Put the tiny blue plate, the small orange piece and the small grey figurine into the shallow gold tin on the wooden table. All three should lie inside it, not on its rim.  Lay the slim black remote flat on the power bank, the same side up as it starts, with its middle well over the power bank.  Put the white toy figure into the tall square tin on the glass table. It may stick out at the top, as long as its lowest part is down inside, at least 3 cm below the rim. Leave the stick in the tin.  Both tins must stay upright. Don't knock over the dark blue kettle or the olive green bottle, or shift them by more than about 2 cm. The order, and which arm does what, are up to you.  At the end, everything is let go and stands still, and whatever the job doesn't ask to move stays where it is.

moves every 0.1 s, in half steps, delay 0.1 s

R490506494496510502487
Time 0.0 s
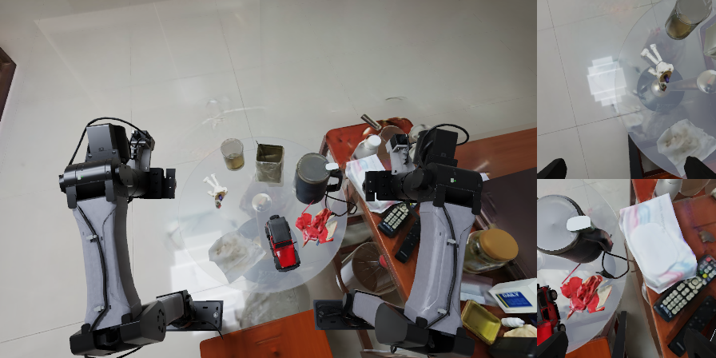C561 R573651330498589545600502501092 L431651330501590544600498501092

R482510488494518502487
R473522471488546506469
R471528457484572510476
R469530447484594516466
R471528439486608518477
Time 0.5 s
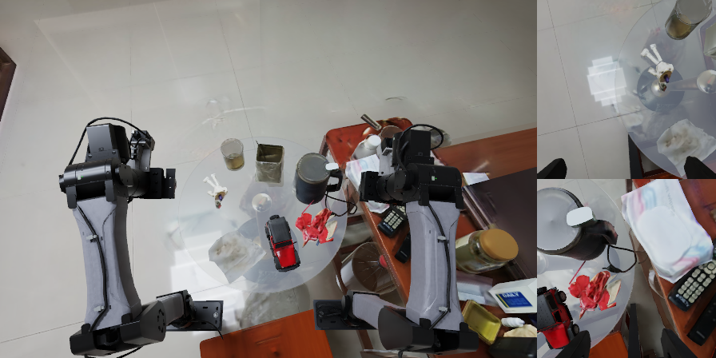C561 R565656328503593537598505480047 L431651330501590544600498501092

R463534443488604522470
R457538449490596522481
R449548457493590526481
R443552463495586528490
R439566469497582530495
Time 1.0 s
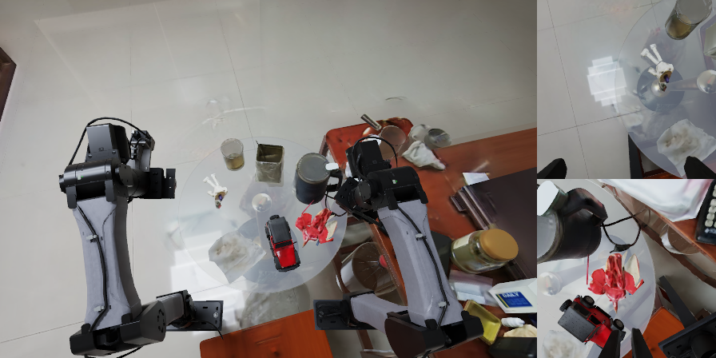C561 R552666320506597524575512434005 L431651330501590544600498501092

R434572479503578530500
R436586483503572530500
R438590485505566532500
R452594493505560532500
R460592499507554530500
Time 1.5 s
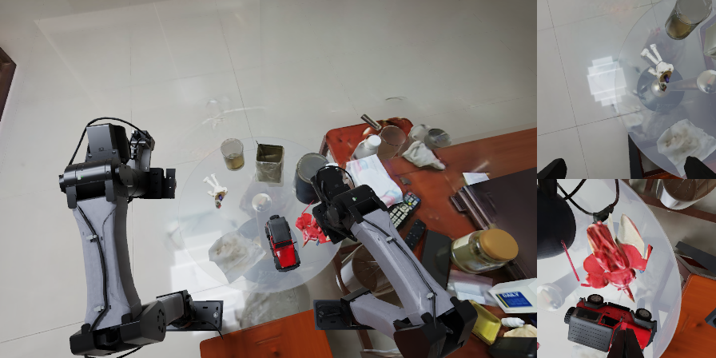C561 R541687314502598518543515411002 L431651330501590544600498501092

R474588507509550528500
R482586512509546526500
R494584506506536520500
R502582498502528512500
R508570486496518506500
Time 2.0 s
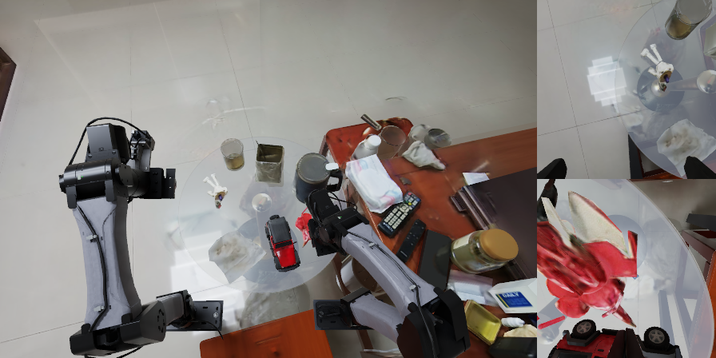C561 R540708311498599517519517403002 L431651330501590544600498501092

R513562474490512500500
R508538482492508500500
R506520490494506500500
R502506496498506502500
R504504496496506500500
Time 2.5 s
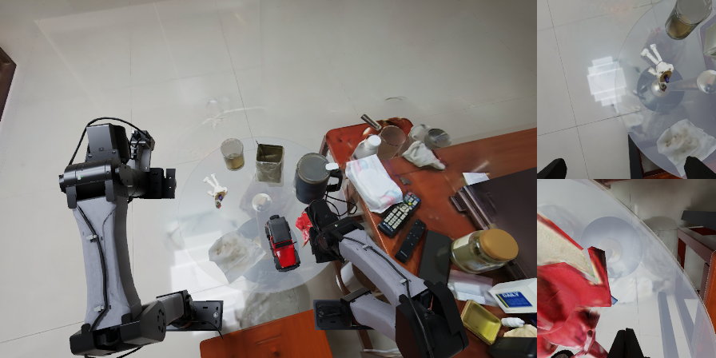C561 R541715309498599515516515403002 L431651330501590544600498501092

R504504492496506500500
R506504490494506500500
R504504490494504500500
R504504490
R504504490
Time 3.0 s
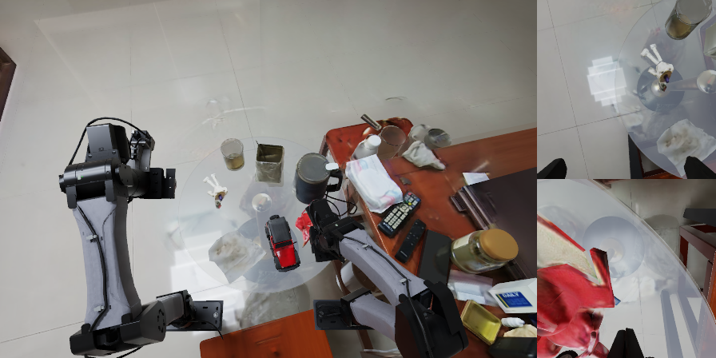C561 R541716309497599515514515402002 L431651330501590544600498501092

R504502490
R504502492
R504502492
R502500494
R502500496
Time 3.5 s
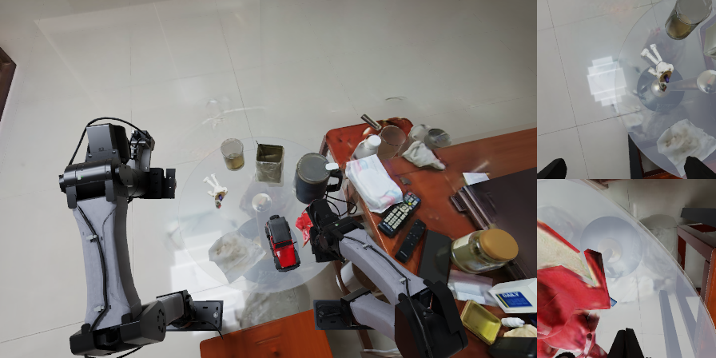C561 R541716308498599513514513402002 L431651330501590544600498501092

hold
hold
hold
hold
R500504506500500498500
R498506510498500494500
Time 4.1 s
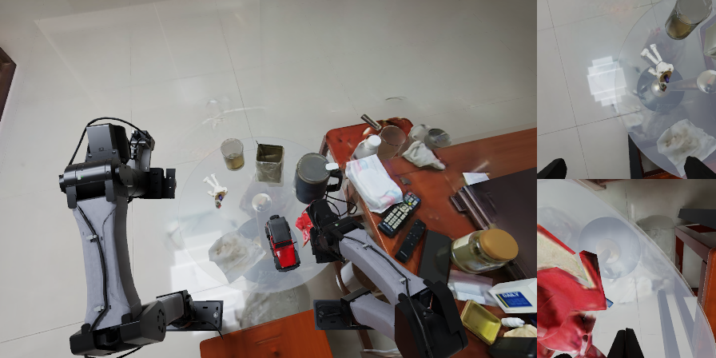C561 R541716308498599512514512402002 L431651330501590544600498501092

R498510516498500492500
R496506522500500492500
R495500532506502494500
R493492536510500496500
R493494538512500496500
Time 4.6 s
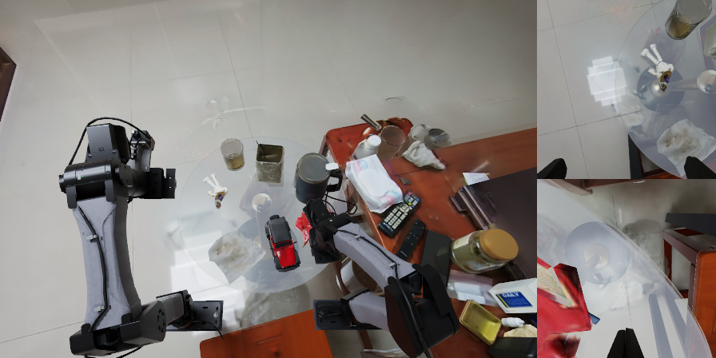C561 R542720307503600504513504401002 L431651330501590544600498501092

R493496540514500496500
R493496542514500498500
R491492540514500498500
R491490538514500498500
R491488536516500498500
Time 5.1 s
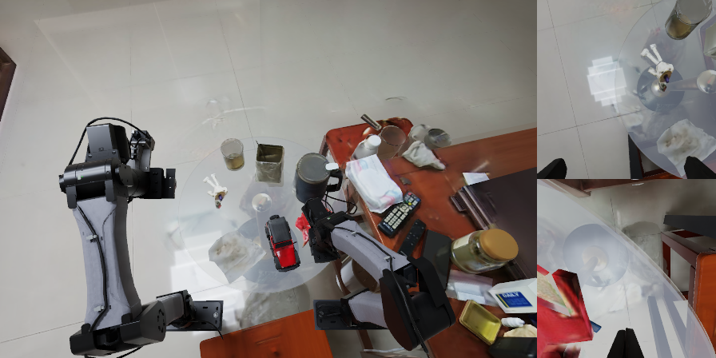C561 R542722307504600503513502401002 L431651330501590544600498501092

R493486536516500500500
R493486534516500500500
R493486534514500500500
R493486530512500500500
R494490522510500500500
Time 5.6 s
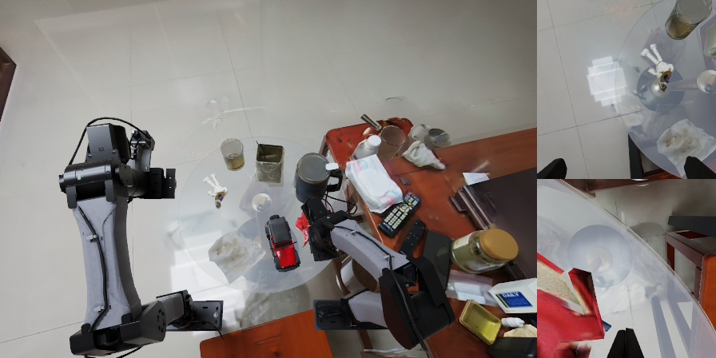C561 R542720311504600507513507401002 L431651330501590544600498501092

R498496510
hold
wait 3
R500504498
R502506498
R502510498
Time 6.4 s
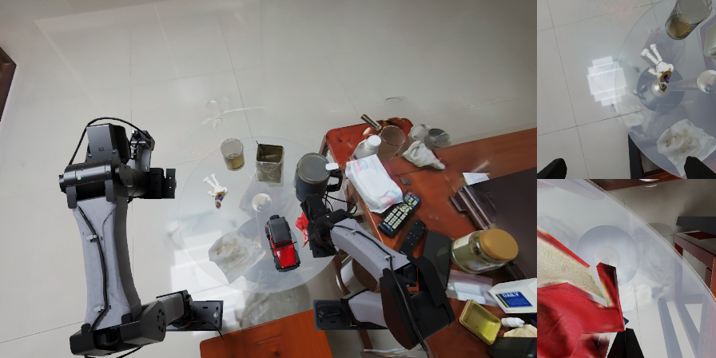C561 R541720312504599510513510401002 L431651330501590544600498501092

R504512496
R504516494
R504520490
R506522488
R506524488494498498500
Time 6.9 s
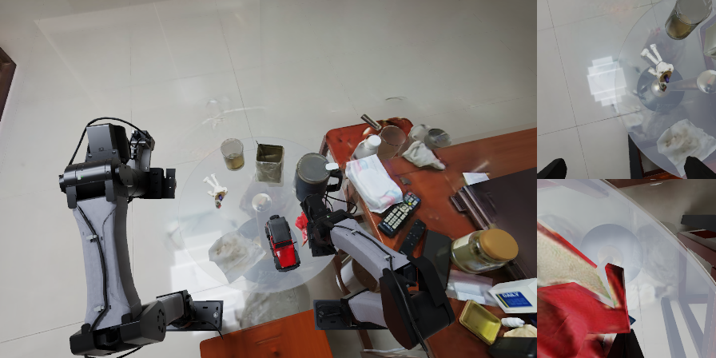C561 R541720313503599512513512402002 L431651330501590544600498501092

R506526486494498498500
R506528486494500498500
R508526486494498498500
R506522486494498498500
R506520480494498498500
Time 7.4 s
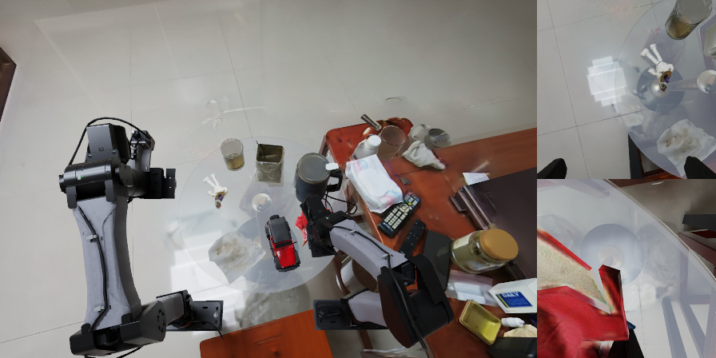C561 R541722314503599513513513402002 L431651330501590544600498501092

R505520472492498498500
R500500500500500500500
hold
hold
hold
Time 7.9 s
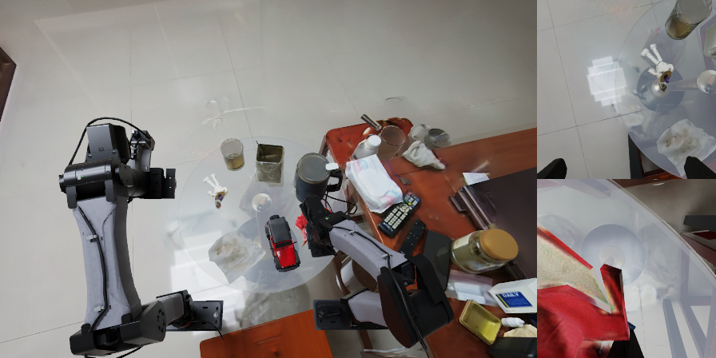C561 R541722314503599514513513402002 L431651330501590544600498501092

R500502496
R498502492
R496502488
R496504482
R495504476
R497508470
R499512466
R501516466
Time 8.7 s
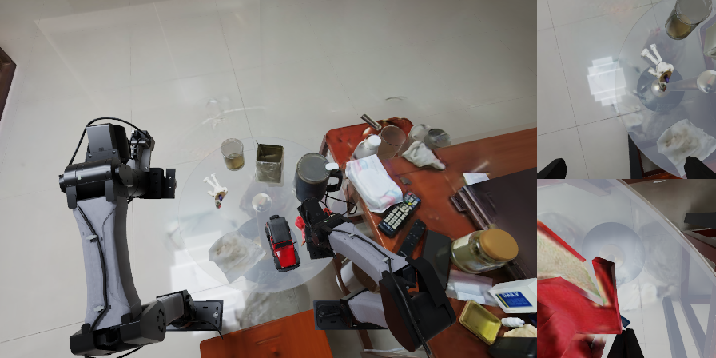C561 R539722311503599514513514402002 L431651330501590544600498501092

R501516474
R501514474
R501514470
R501514468
R501516464494500500500
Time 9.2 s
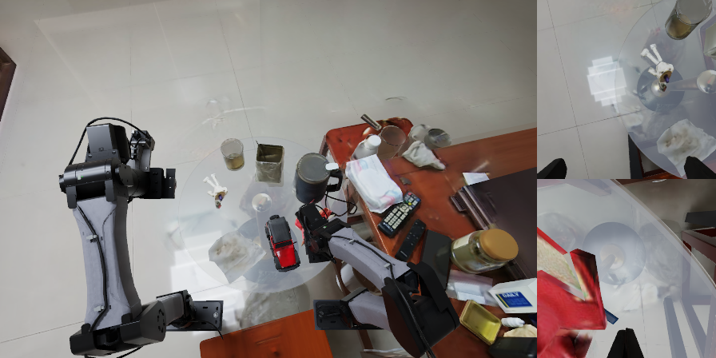C561 R538722310503599517513516402002 L431651330501590544600498501092

R503516460492500500500
R503516462492500498505
R507516466490500498505
R509516468490500498500
R509516470490498498500
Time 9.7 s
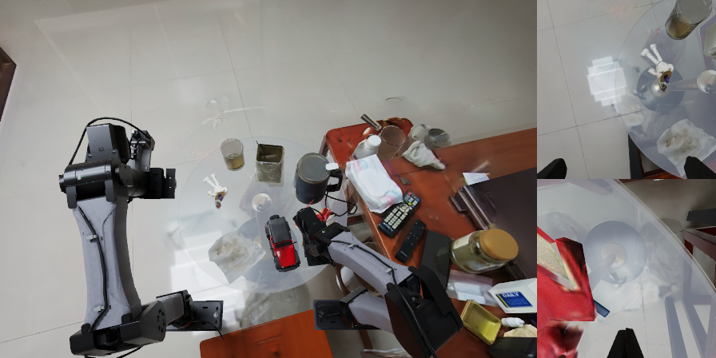C561 R537722309503598518512518402002 L431651330501590544600498501092

R509516470490498498500
R500500500500500500500
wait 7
R502496500496498500500
R502490500492496500500
R504486502488494500500
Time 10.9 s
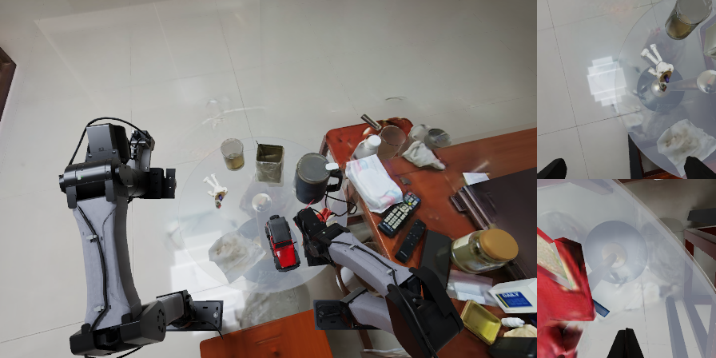C561 R537722308502598518512518402002 L431651330501590544600498501092

R506480506484490502500
R508482508484488502500
R510486508482486502500
R510492506482484502500
R512494508482484502500
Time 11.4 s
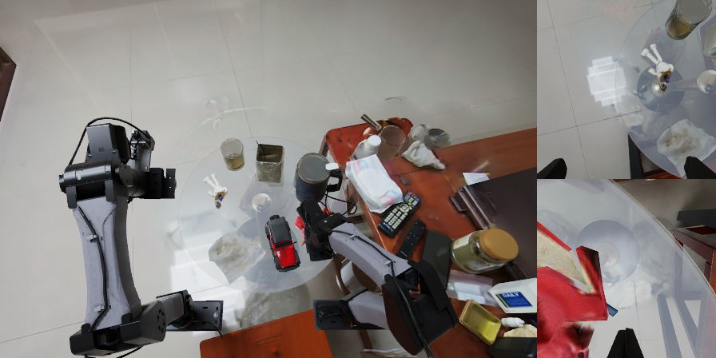C561 R539720310502600510514509401002 L431651330501590544600498501092

R512494508482482504500
R510494510482482504500
R508494506486484504500
R506498504490486502500
R506502504492490502500
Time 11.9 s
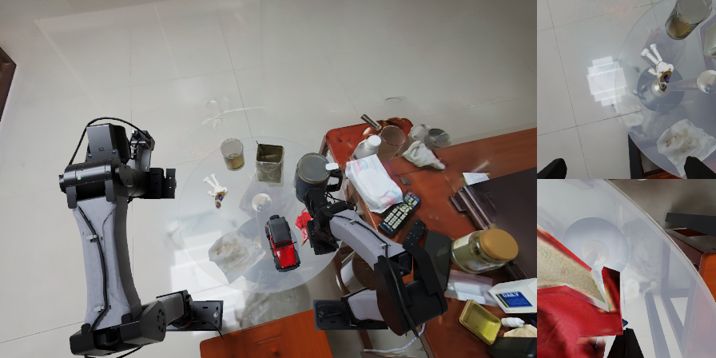C561 R541720312501600500520500402002 L431651330501590544600498501092

R506504506494492502500
R504500506496494502500
R502496506498494502500
R500494506498494502500
R500494506
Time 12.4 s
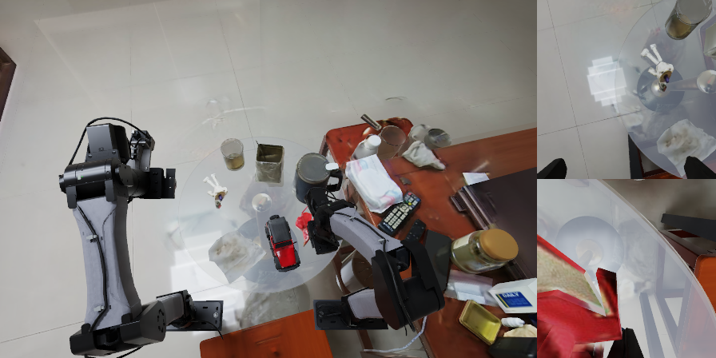C561 R542721312501600497522497402002 L431651330501590544600498501092

R500494506
R500496502
hold
hold
hold
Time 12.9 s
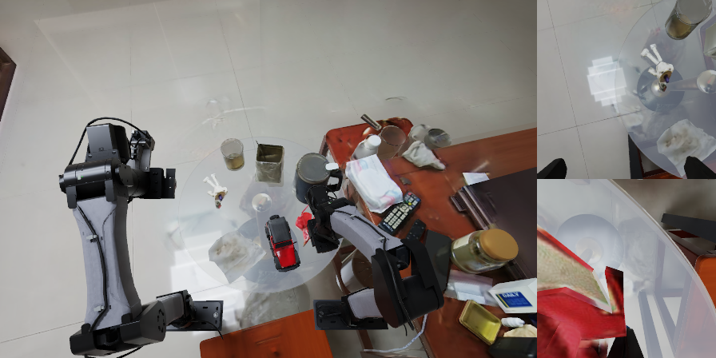C561 R542721313500600497524497403002 L431651330501590544600498501092

hold
R498506500
R498510498
R498512498
R498514498
R498518498
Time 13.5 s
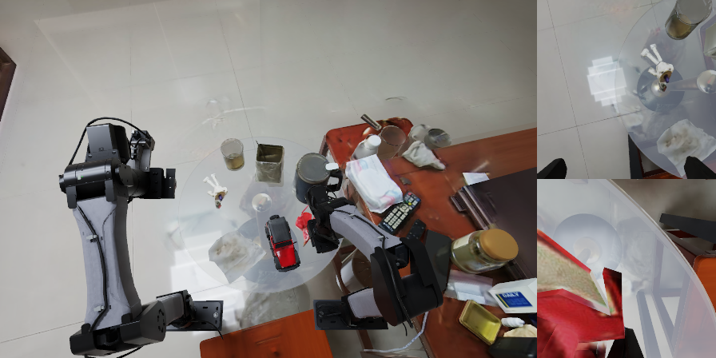C561 R542721313500600496524496403002 L431651330501590544600498501092

R498522498
R498524498
R498526496
R498524496
R500500500500500500500
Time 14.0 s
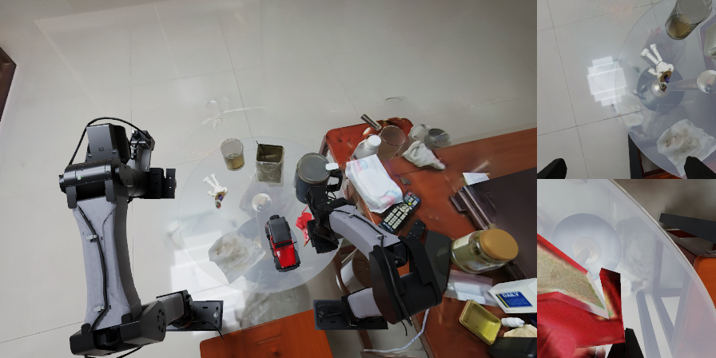C561 R542722313500600495524495403002 L431651330501590544600498501092

hold
R500498500
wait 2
R500502500
R500508500
R500512500
R500516500
R500516496
R500514494
R500514488
R502514482
R503514474
R505512466
R507512458
R507512456
R505512464
R503510464
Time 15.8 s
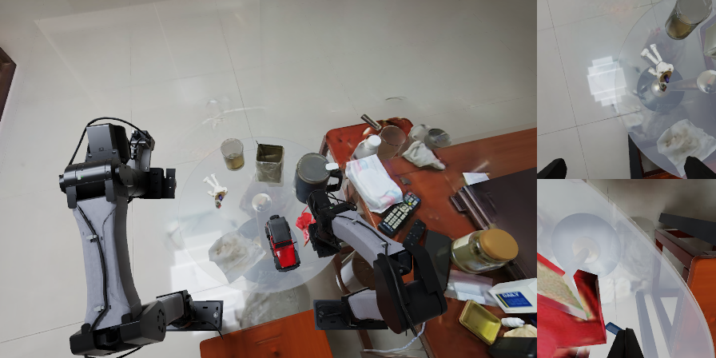C561 R543722310499600496524497403002 L431651330501590544600498501092

R505508464
R505508460
R505510460
R505510458
R505508462
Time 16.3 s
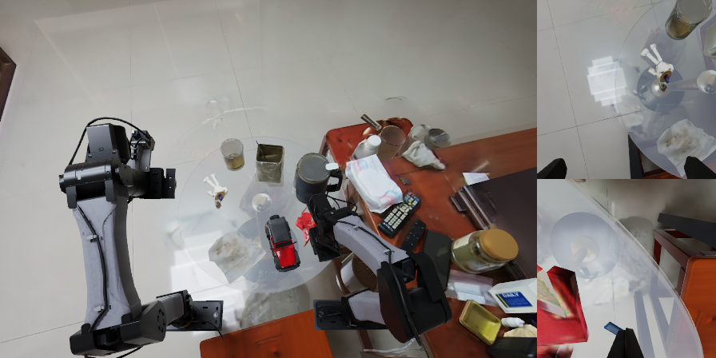C561 R543722307499600497525498403002 L431651330501590544600498501092

R505508466496504498500
R505508472496504498500
R505508474496504498500
R505510474496504498500
R500500500500500500500
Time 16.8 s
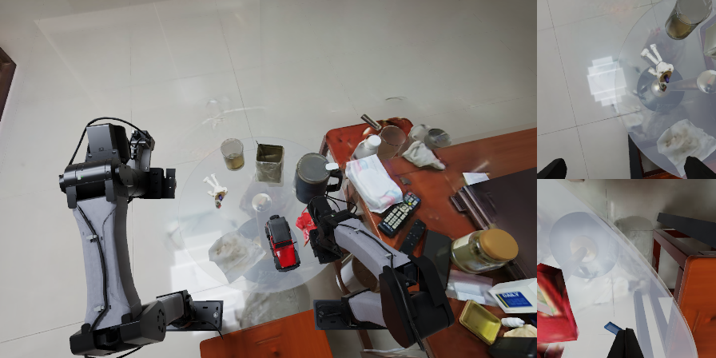C561 R543722305499600498525498403002 L431651330501590544600498501092

R500500500
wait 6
R500490502500496500500
R500480502500494498500
R500474504502478496509
R500470508508464494509
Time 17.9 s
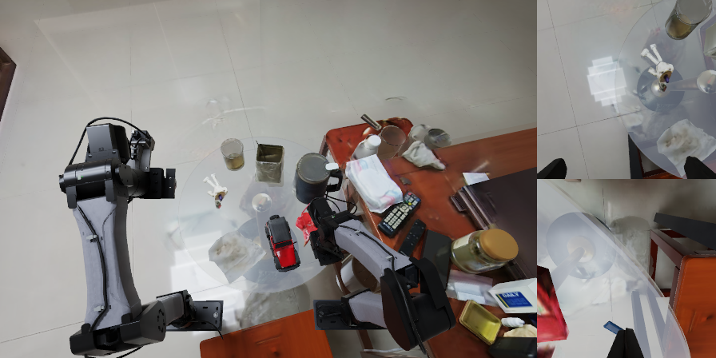C561 R544721304500600495526495404006 L431651330501590544600498501092

R500472512512452492513
R502472514514448490509
R504474520518446488512
R506476522518444488507
R505480524520444488507
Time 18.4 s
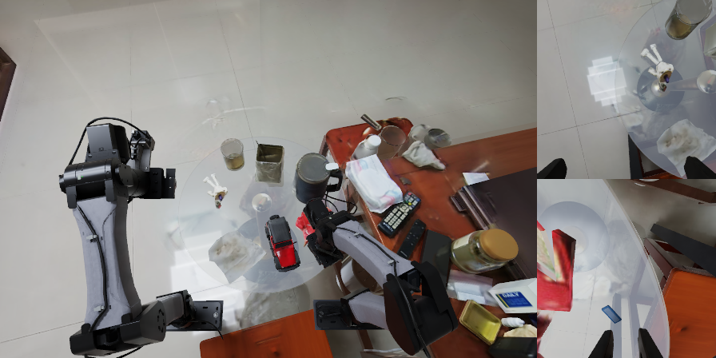C561 R543719303504600497550496414023 L431651330501590544600498501092

R505484526520444488500
R505488524518448488500
R505492524518454490500
R505496524518458490500
R503498526518462492500
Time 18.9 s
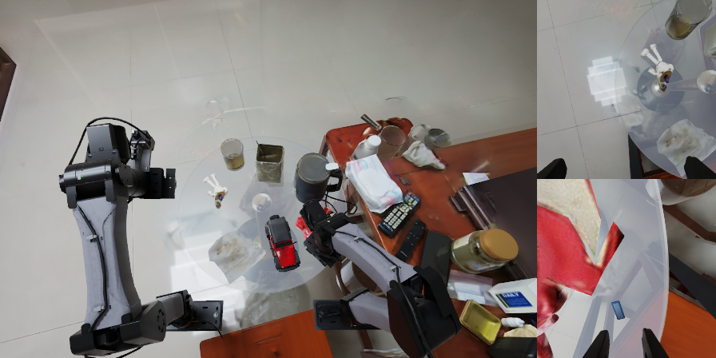C561 R544718303508600502573496432028 L431651330501590544600498501092

R501500528520464494500
R499500532522466494500
R497496530520474496500
R495494532520484498500
R495492530520490500500
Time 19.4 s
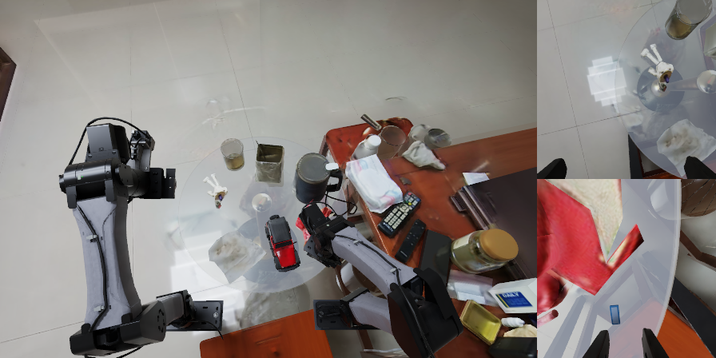C561 R544719303510599505585494447028 L431651330501590544600498501092

R497492528518494500500
R497492526518494500500
R497492526516496500500
R497494524514498500500
R498496516510498500500
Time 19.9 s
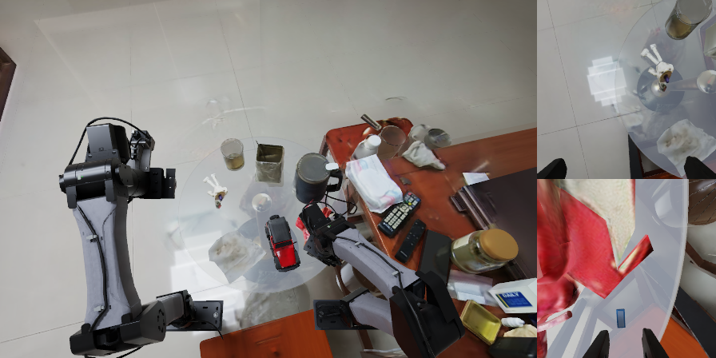C561 R544718306510599511586497449028 L431651330501590544600498501092

R498498510
hold
hold
hold
hold
